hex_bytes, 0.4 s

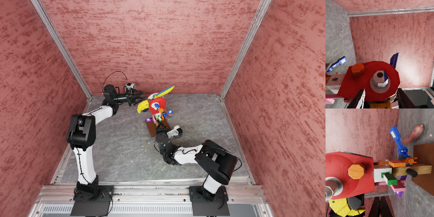R -9 710 466, -13 13 98, 6 99 -12, 0. L -127 616 609, 99 -2 15, -1 -100 -6, 44. Camera 889, 0 77 64, 100 0 0

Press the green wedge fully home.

81888A83A7E27DF7E7FFF800800800800800800837
